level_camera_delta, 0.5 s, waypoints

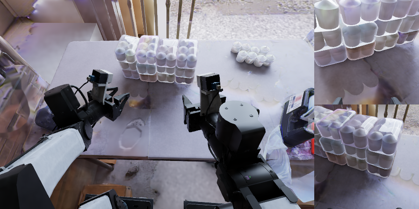R 92 387 233, -22 35 91, 97 -1 23, 60. L -138 449 290, 52 37 77, 84 -6 -53, 48. Camera 560, -3 88 48, 100 4 0

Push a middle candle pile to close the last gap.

R500500500500500500501 L554566568513460501482
